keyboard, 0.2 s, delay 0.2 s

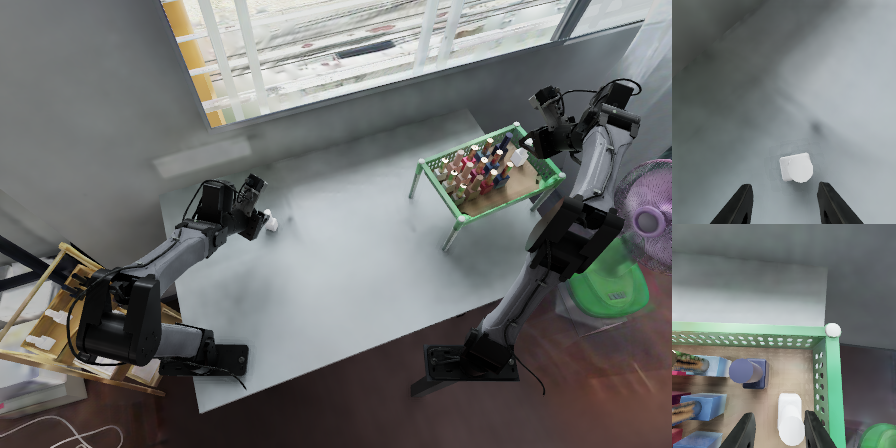R 465 740 627, -29 75 59, 89 -1 46, 34. L -203 866 493, 35 72 59, 85 1 -52, 44. Camera 962, -1 88 47, 100 1 0

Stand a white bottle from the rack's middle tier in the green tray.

R> a40 r13 w2 i1 q4 j2 L> a56 f7 w2 i1 q11 l3
